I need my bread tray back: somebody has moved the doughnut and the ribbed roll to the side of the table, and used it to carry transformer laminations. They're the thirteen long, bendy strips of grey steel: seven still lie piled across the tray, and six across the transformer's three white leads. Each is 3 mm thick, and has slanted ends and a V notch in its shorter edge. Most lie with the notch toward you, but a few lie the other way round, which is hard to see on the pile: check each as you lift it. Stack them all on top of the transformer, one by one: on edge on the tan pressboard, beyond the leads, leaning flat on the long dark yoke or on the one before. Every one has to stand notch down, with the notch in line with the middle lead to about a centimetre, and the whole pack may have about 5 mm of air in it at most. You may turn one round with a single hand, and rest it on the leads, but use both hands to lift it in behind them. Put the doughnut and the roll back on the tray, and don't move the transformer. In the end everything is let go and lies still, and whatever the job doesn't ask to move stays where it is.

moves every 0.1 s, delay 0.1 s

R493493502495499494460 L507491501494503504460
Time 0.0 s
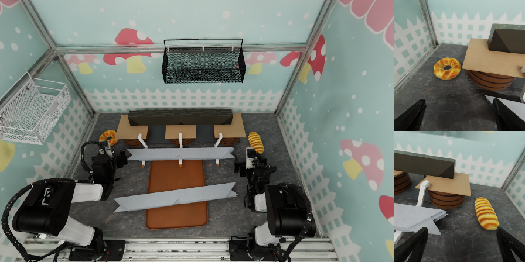C551 R560694376497522597599484506093 L404693383476526594597502524093

R487487504491498488460 L513482501489506509460
R482479507488497484460 L517470503485508512460
R481483507484496481478 L520464505484511515478
R484499504478497480489 L519476501480511516488
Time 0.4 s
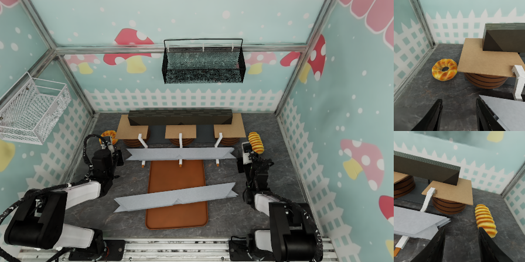C551 R556685378496524597596475510038 L408686384480532593598509518039

R486508500475497479500 L518489495476511518500
R486512499476496479500 L518497493475512518500
R486509499478495479500 L517496493477513517500
R485509499479494480500 L516497494479514517500
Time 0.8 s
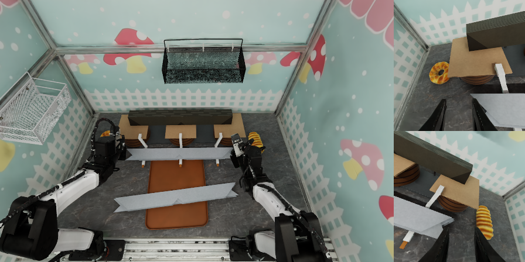C551 R549683379497544590588459524032 L416680386486548587596527501033

R485510500480493480500 L517502495479515516500
R485512500480492480500 L520507496478516516500
R485512499481492481500 L521508496478517515500
R484510499481491482500 L521506496480518514500
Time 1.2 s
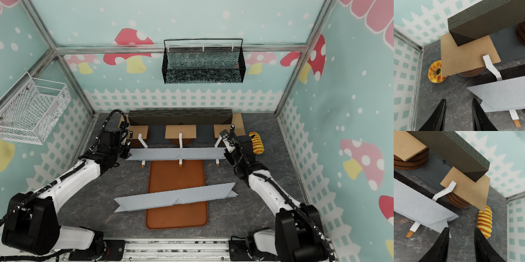C551 R544684380498558581578450537032 L421680386489560579591538484033

R484508499482490482500 L520504496481519513500
R484507500482489483500 L520504496481519513500
R485507499482488483500 L521504496481520512500
R485508498482487484500 L521504495481521512500
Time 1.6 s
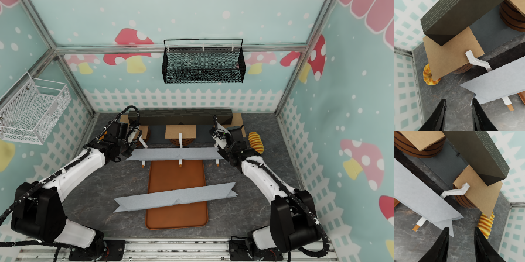C551 R538684382499570571565446554032 L427681387493572569582544462033

R484508496482487484500 L521504494481521511500
R484509496481486485500 L521504494481521511500
R483509495481485485500 L521505493481522510500
R484510495481485486500 L521506492481522509500
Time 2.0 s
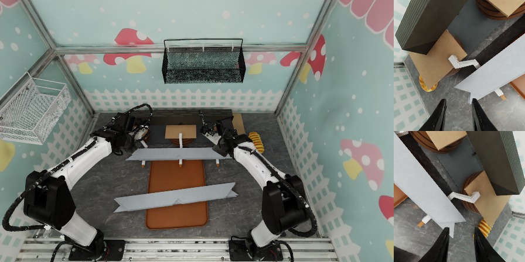C551 R532685384501580560550448569032 L434682388498582558568544441033

R484511493480484487500 L520506492481522509500
R483512492480483488500 L520507491482523508500
R483512491479483488500 L520507491482523508500
R482513490479482489500 L520508489481524507500
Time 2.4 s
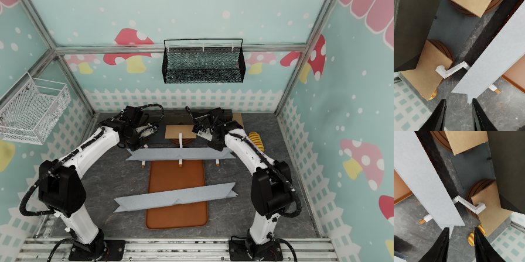C551 R527685386503588548533454582032 L440683388501589545551538423033

R482513489478482490500 L520507490481524507500
R484514487479482491500 L519508489482523506500
R487513485480484493500 L516508487483521505500
R490513483481486494500 L513508486484518504500
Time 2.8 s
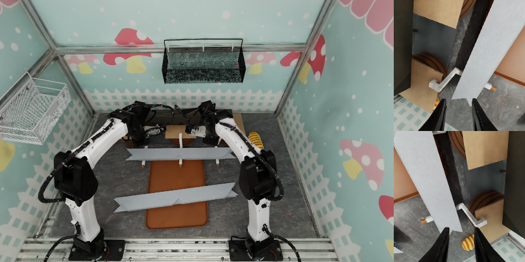C551 R522687389503593536516464592032 L447685389503595532531529410033

R494510483485490495500 L509505486488513503500
R495510483486491496500 L508505487489511502500
R494510484487491496500 L508504488489511502500
R492509487487491497500 L510505491490511501500
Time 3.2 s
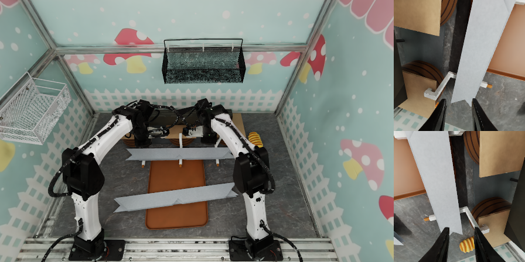C551 R519688388504596527506473596032 L449686388504597523519522404033

R492511487487490496500 L510506491489512502500
R493511486486491496500 L509507488489511502500
R496510485488493497500 L507504489491509501500
R499508484490496498500 L504503487492506501500
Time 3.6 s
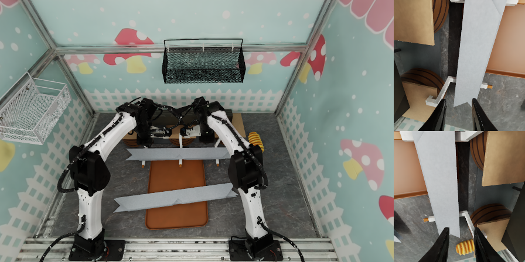C551 R517688389503597522498478597032 L452688388504598518510517402033

R501507483491497498500 L502502489494504500500
R501506485492498498500 L503502491495503500500
R500506486493498498500 L503502491495502500500
R500505487493498498500 L503502491495502500500
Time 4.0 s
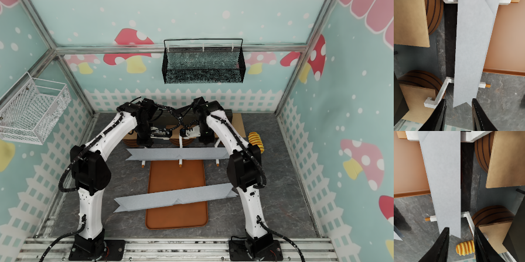C551 R517689388504598519496481598032 L452688387504599515508515401033

R500505489494498499500 L502502493496502500500
R500504493496499499500 L502502495497501500500
R500503496 L501501497
R500502498
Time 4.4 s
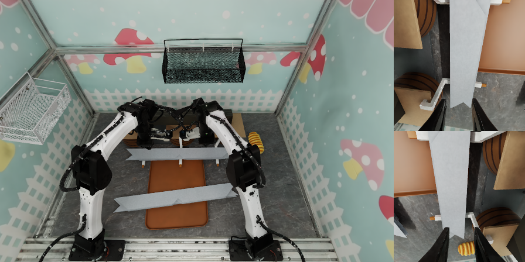C551 R517689386504599515495485599032 L452688385504599512506511401033

hold
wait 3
R501512501498501500500 L499512502498500500500
R501524501495501500500 L499525502495501500500
R501533500493501500500 L499534503493501500500
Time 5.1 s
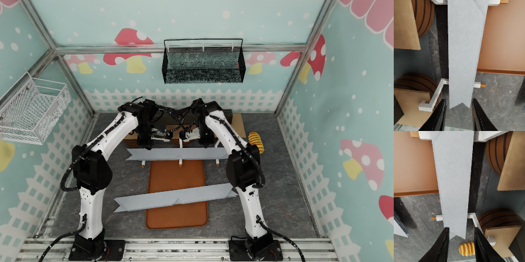C551 R517691385505599514495486599032 L453689385504599510506510401033

R503537499492502500500 L498536503493501500500
R503532499493502500500 L498531501494501499500
R502520500496501500500 L496520500496500499500
R503515501497501501500 L495517501
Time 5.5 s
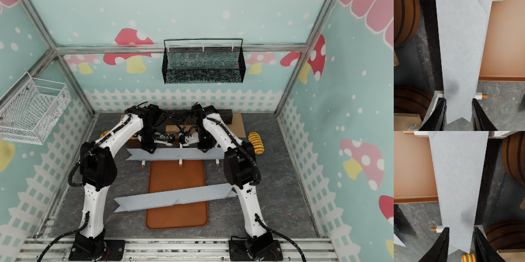C551 R516700385505600507494494600032 L454698385504600503504503400033

R504514500497502500500 L495516501497500500500
R505515500497502500500 L494518500496500500500
R506517499496502500500 L494518499496500500500
R506517499496502500500 L494516500497500500500
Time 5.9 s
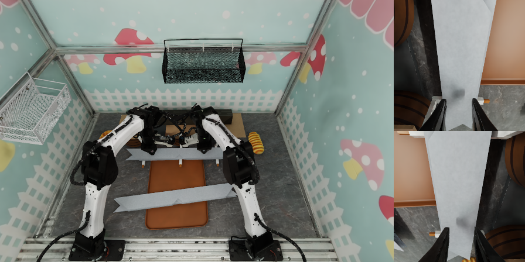C551 R515703385505600505495495600032 L454702386505600501504501400033

R506516499496502500500 L495514500
R506515499496502500500 L495516499497500500500
R506513499497502499500 L494515498496500500500
R506510499 L494513498496499500500
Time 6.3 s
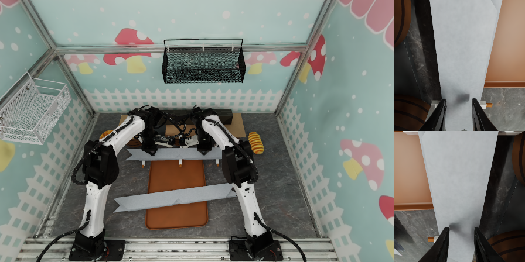C551 R515706385504600503495497600032 L454704386505600500503500400033

R506507499 L494509498
R506506499 L494506498
R506506499 L495504499
R506505499 L495504500
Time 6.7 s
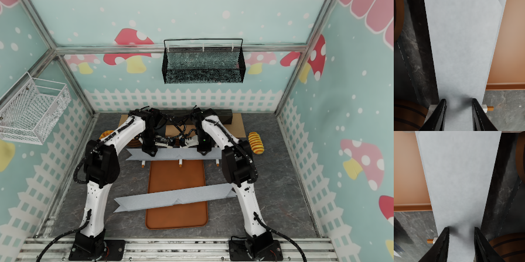C551 R515707385505600502495498600032 L454706386505600499503498400033

R504503499 L495504499
R504503499 L496504498
R504502499 L498503498
R504502499 L498503498
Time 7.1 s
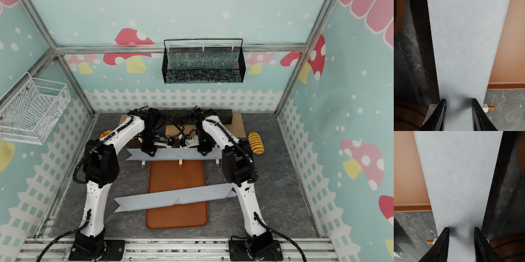C551 R516707385504600502496499600032 L453706386506600498504498400033

R504502499 L498502497
R504502499 L499503498
R504496499 L499496498
R504490499 L498490498
R504490499 L499490499
R503491499 L499491499
R501493500 L500491500
R499494500 L501492502
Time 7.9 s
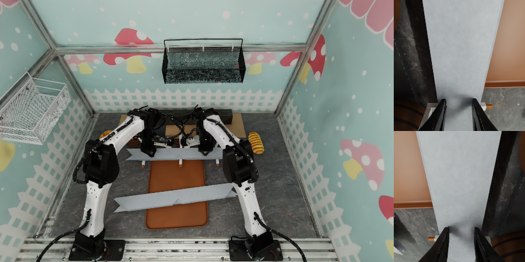C551 R517706385505600500497500600032 L453706385505600497504496400033

R499493501 L501492503
R499493501 L501492503
R499494501 L501493503
R499497500 L500496501
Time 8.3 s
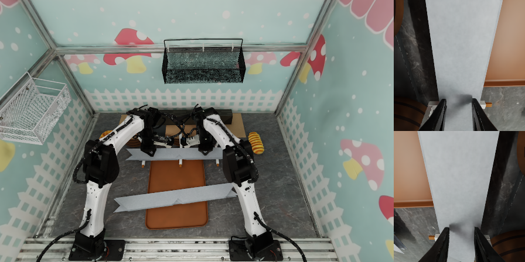C551 R517705385505600501497500600032 L453705386506600497504497400033

L500498500
hold
hold
hold
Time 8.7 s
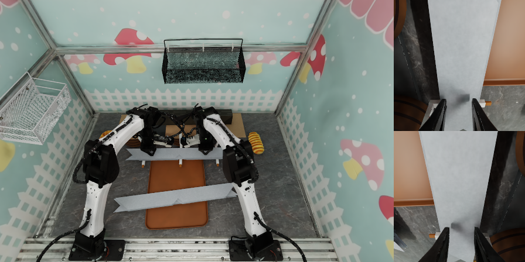C551 R517705385505600501497500600032 L453704386506600497504497400033

R500500500500500501540 L500499501501500500540
R500500500500500501540 L500499501501500500540
R500500500500500501526 L500499501501500500526
R499500500500499501506 L500499501501500500506
